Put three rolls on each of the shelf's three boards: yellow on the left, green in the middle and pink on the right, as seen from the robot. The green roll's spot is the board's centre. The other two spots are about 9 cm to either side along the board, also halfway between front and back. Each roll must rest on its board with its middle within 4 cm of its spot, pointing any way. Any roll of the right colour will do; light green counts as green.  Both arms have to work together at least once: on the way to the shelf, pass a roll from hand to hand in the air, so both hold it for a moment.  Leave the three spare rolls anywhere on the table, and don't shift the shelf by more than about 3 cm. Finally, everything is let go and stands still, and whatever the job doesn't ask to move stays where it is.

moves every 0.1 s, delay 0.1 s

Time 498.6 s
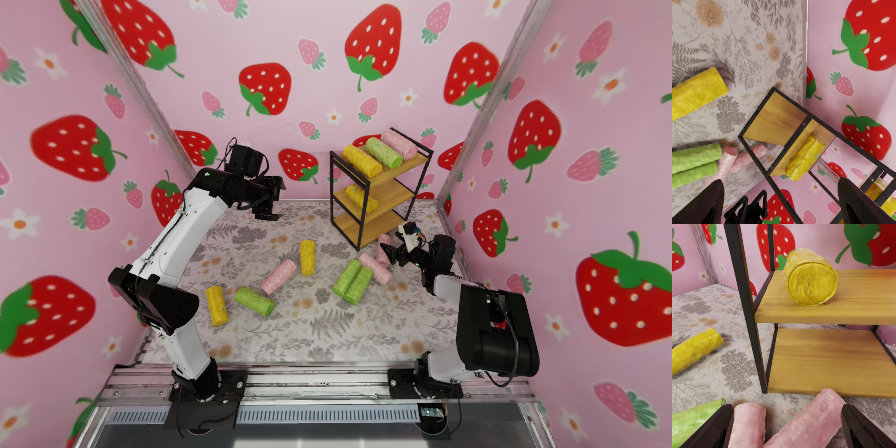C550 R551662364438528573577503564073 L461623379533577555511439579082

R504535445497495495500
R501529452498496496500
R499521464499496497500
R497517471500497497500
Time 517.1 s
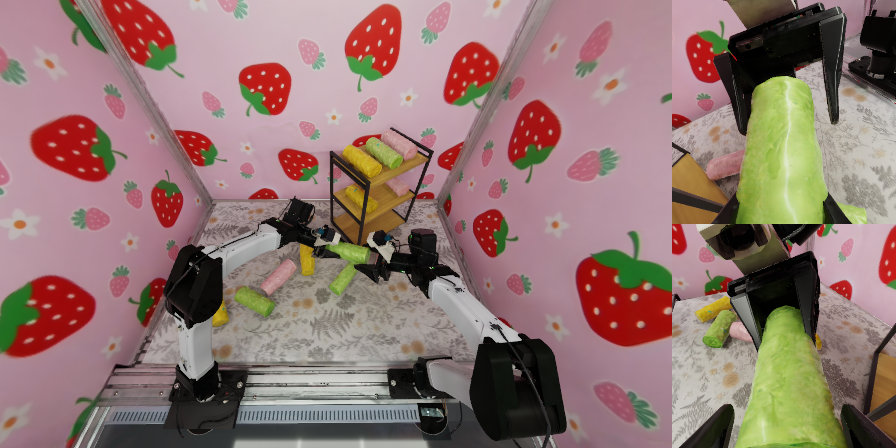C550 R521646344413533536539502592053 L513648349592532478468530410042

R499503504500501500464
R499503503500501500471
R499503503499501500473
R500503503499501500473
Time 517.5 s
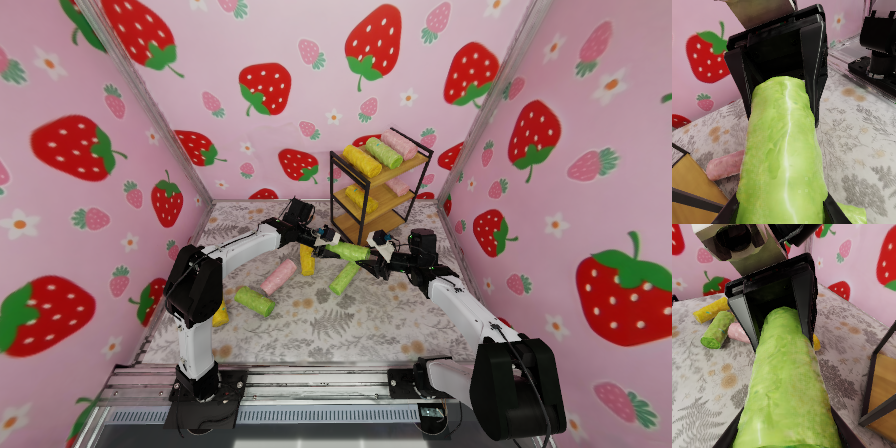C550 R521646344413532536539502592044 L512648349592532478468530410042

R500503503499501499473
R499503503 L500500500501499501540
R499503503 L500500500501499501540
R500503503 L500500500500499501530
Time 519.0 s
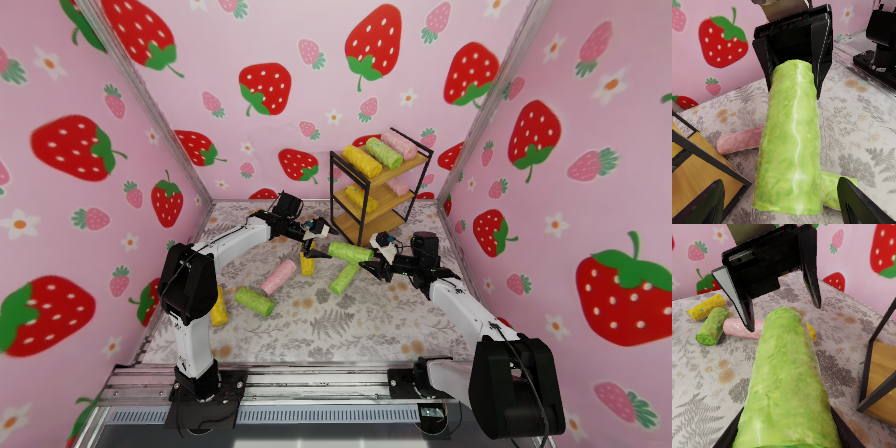C550 R528650346416534543547506588044 L501646356592537484474523406081

R560491506503520507490 L481514505476480523500
R563483515506520507490 L482520507473475525500
R562477522508519506490 L482521511473472526500
R559474531509516505490 L482521513474470526500
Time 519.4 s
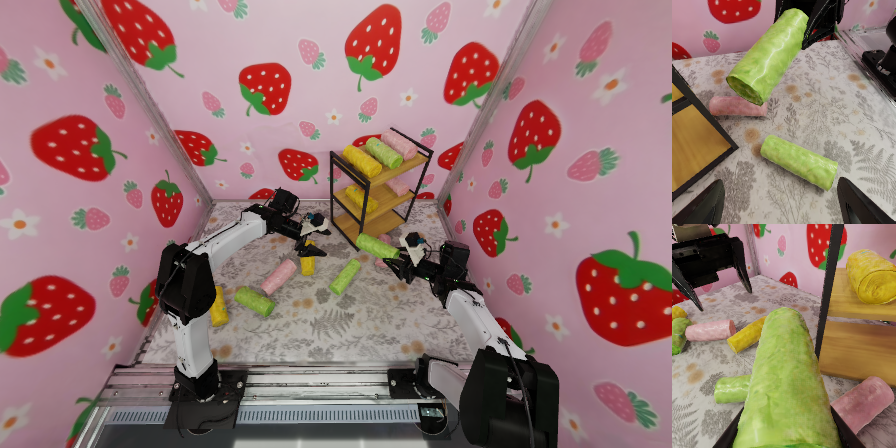C550 R550649349429529564569508572044 L496651358585552491491497400081

R558472538509515504490 L483522514475469525500
R554469545510512502490 L483526513475467525500
R550468546512509500490 L482532513475465525500
R540471541511506500490 L482536512475464525500
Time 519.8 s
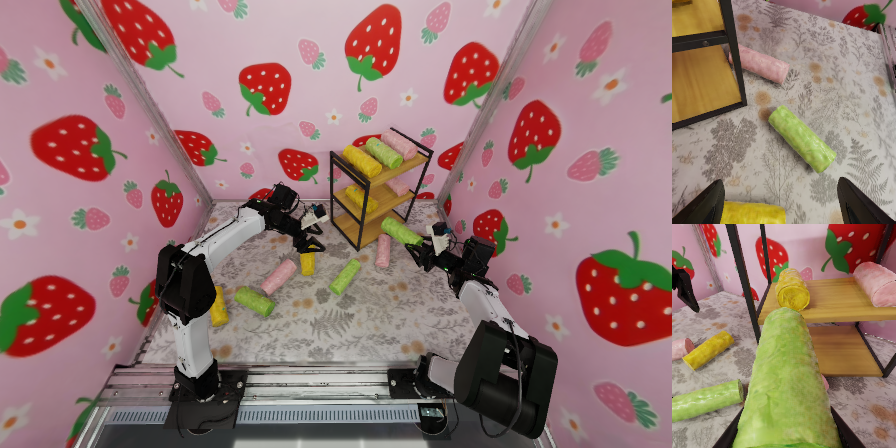C550 R568644362440524576579508560044 L491653363573568503523479405081

R533476536510504499490 L482539512476463525500
R524480527508503499490 L481539513479462525500
R519482521508502499490 L480537513481461524500
R513485513506501499490 L479536513484460523500
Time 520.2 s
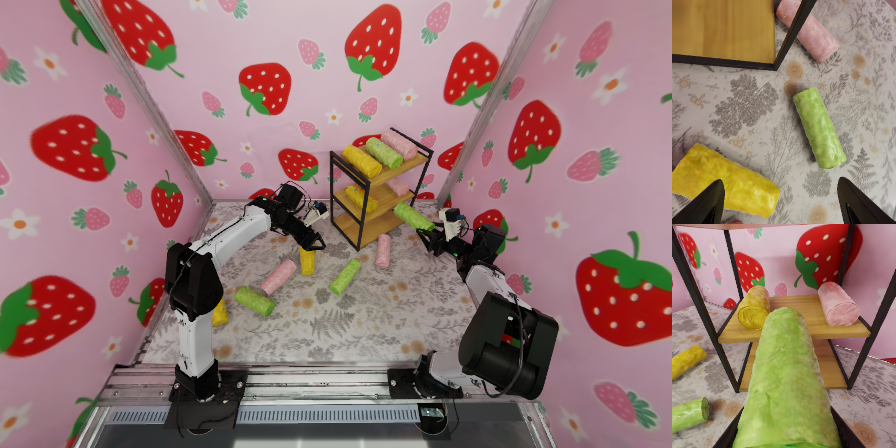C550 R576641371443520580582505557044 L488661367555583510559470425081

R509488509505500499490 L478535513486459523500
R506489506504500499490 L477535514488458523500
R505490505504500499490 L476535514490457523500
R505491504504500499490 L475534513493457522500
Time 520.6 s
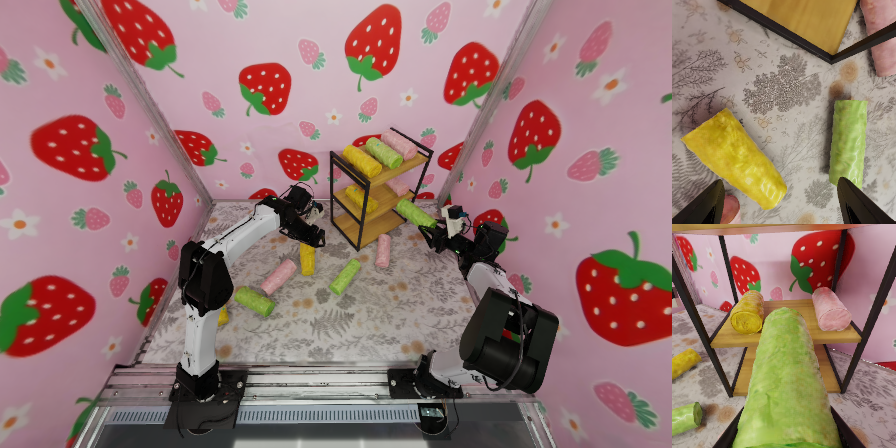C550 R577640372444519580582505557044 L483668372534592518587477456081

R505491504504500499490 L474532511495458522500
R505491504504500499490 L476528509498463519500
R505491504504500499490 L478524508500468517500
R505492504504500499490 L480520504500475515500
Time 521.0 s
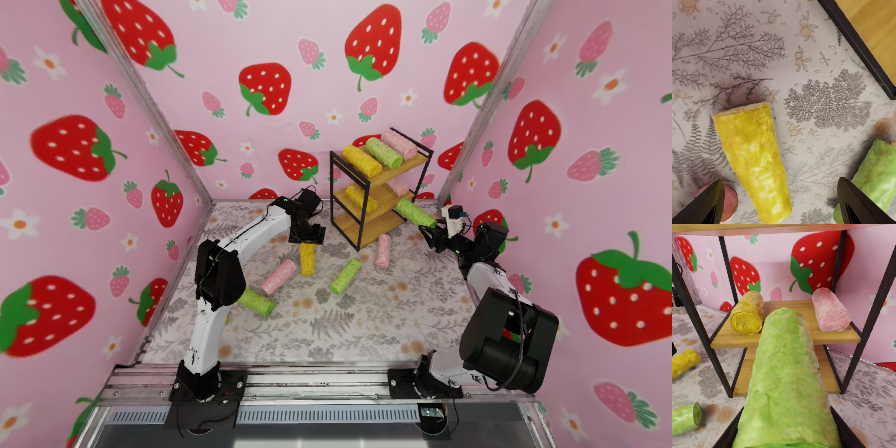C550 R577640372444519580582504557044 L479674375513596524599489490081

R504492504504500499490 L483516504500480513500
R505492504503500499490 L487514501500487510500
R504493504503500499490 L489512498499492508500
R504493504503500499490 L490512497498496507500
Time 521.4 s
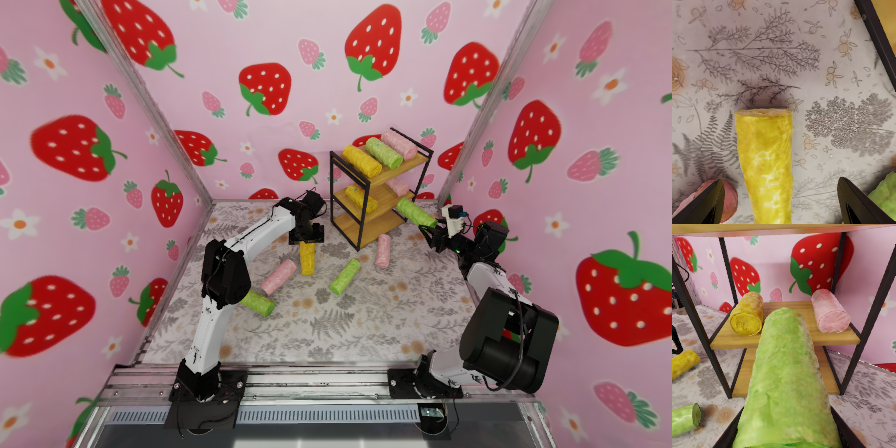C550 R577639372444519581582504557044 L477675377504596527600494505081

R504493504503500500490 L491512496498498507500
R504493504503500500490 L492512496498499507500
R504493504503500499490 L492512496498499507500
R504493503503500499490 L492512496498499507500
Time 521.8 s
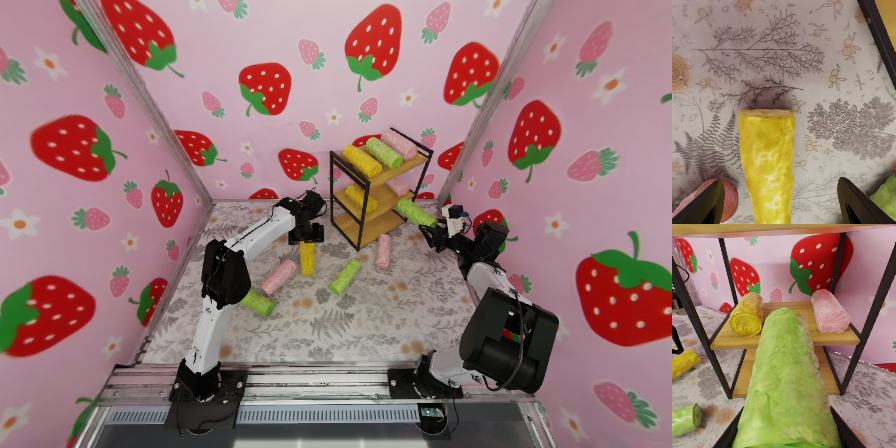C550 R577639372444519581582504556044 L477675377503596527600495506081

R504493503503500499490 L493512496498499507500
R504494503503500499490 L493512496498499507500
R504494503503500499490 L493512496498499506500
R504493503503500499490 L493512496498499506500
R504494503503500499490 L493512496498499506500
R504494503503500499490 L493512496498499506500
R504493503503500499490 L493513496498499506500
R504494503503500499490 L493512496498500506500
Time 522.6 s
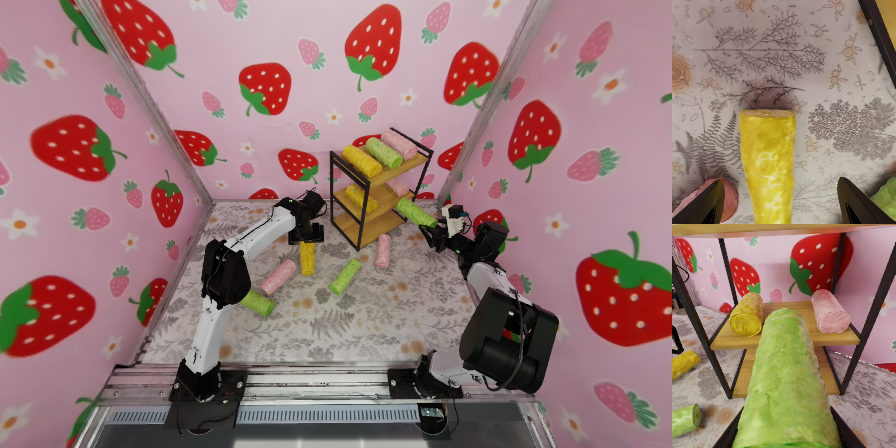C550 R577639372444519581582504556044 L476675377503596527600495506081

R504494503503500499490 L493512496497500506500
R504493503503500499490 L494512495497500506500
R504494503503500499490 L494512495497500505500
R504494503503500499490 L495511496498500505500
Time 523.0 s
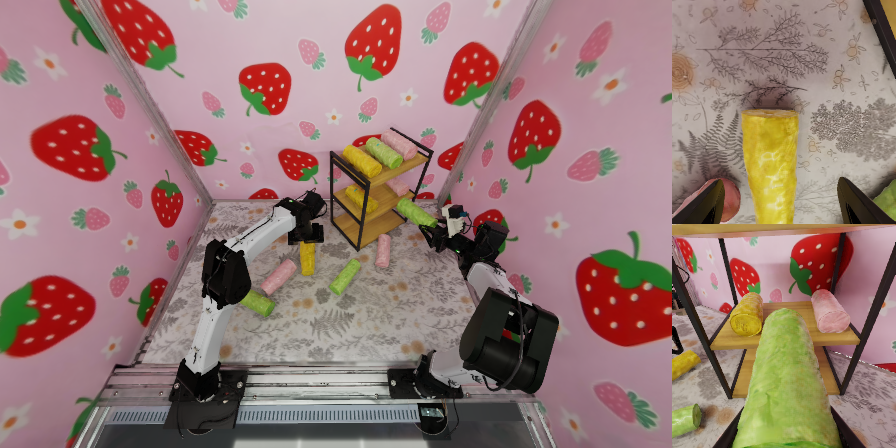C550 R577639372444519581582504556044 L476675377502596527600496506081

R504494503503500499490 L495511496498500505500
R504493503503500499490 L495511496498500505500
R504494503503500499490 L495511496498500505500
R504494503503500499490 L495511496498500505500
R504494503 L495511496498500505500
R504494503 L495511496497500504500
R504494503 L496509497497500503500
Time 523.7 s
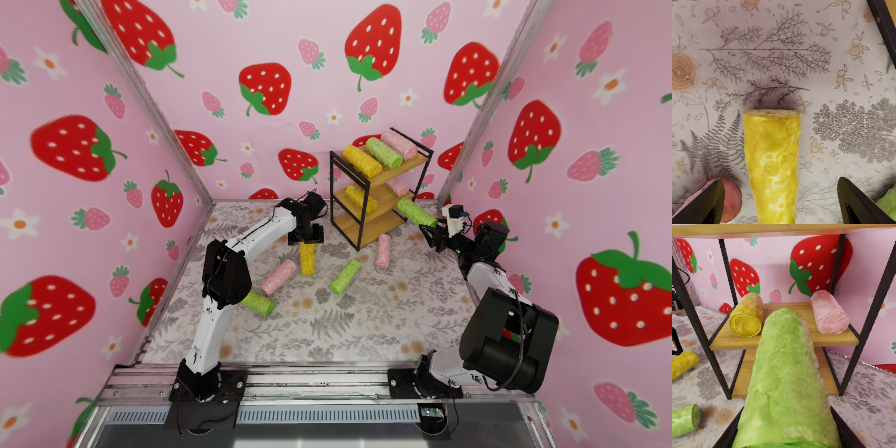C550 R577639372444518581583504556044 L475676377499596526600499506081

R504494503 L497506498
R503494503 L498502499
R503494503
R503495503
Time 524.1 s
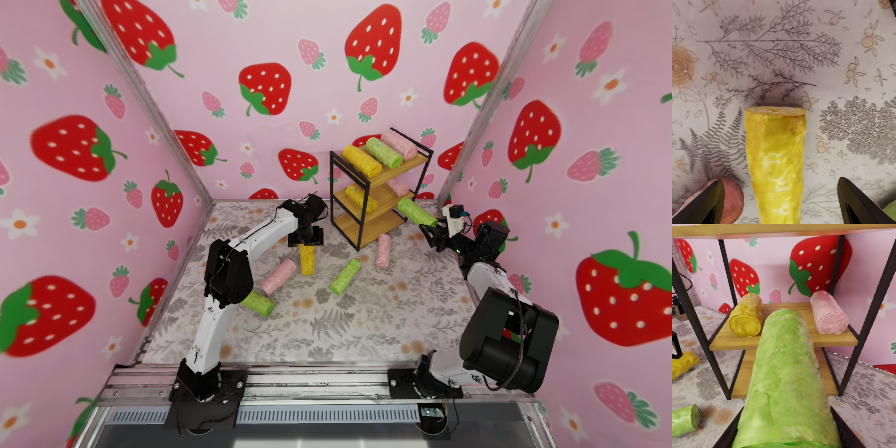C550 R578639372444518581583503556044 L475678376498597525600500506081

R503496502
R503496502
R500497509
R496498515
R489500528
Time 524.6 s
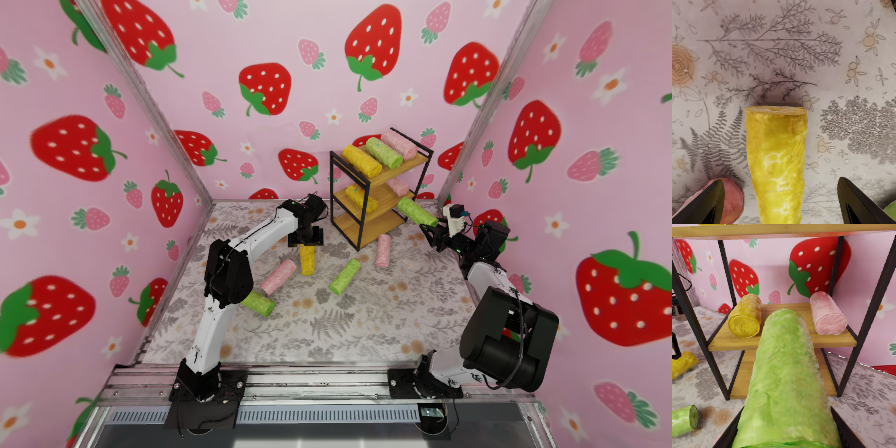C550 R578639373444518581583503556044 L475678376498597524600501506081

R483501537
R477502548
R475503553503503499490
R473504556504504500490
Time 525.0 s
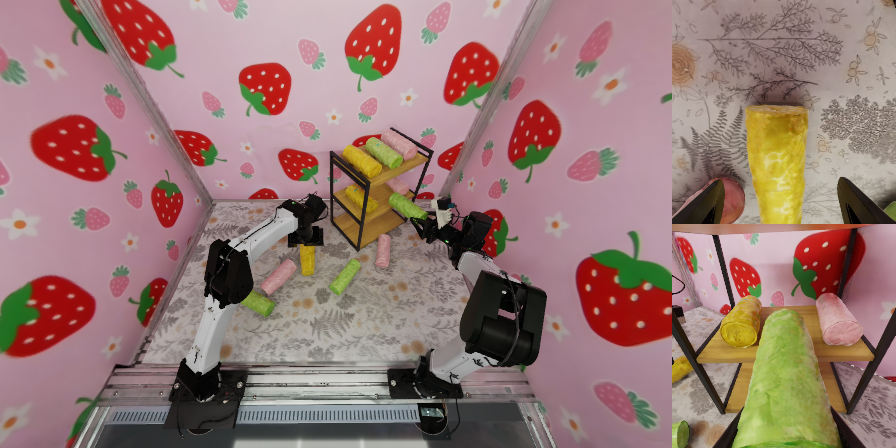C550 R570642386441518579580504559044 L475678376498597524600501506081

R472504556504505500490
R474503553504505500490
R476501550504505499490
R482499542504506499490
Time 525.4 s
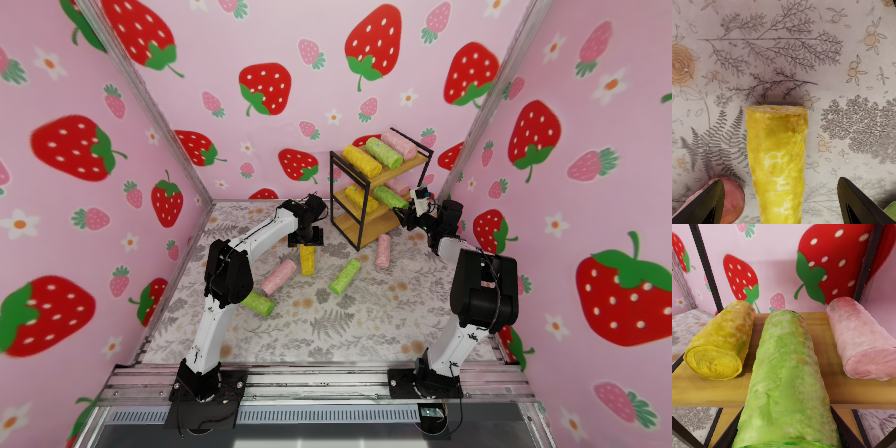C550 R559646401440518578580504560044 L475678376498597524600501506081

R485500536503505499490
R489501528503505500490
R491501524503504500490
R493501519502504500490
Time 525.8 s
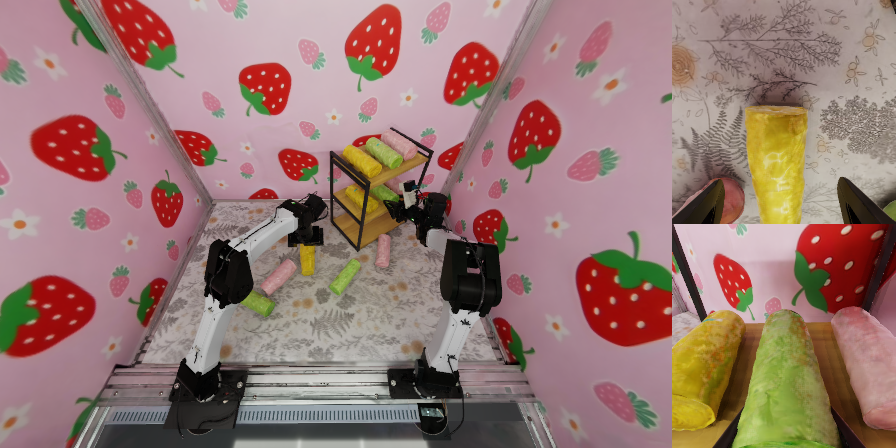C550 R553647410441517579581503559044 L475678376498597524600501506081

R493501517502504500490
R495502514501503500490
R496502513501503500490
R498502510501503500525
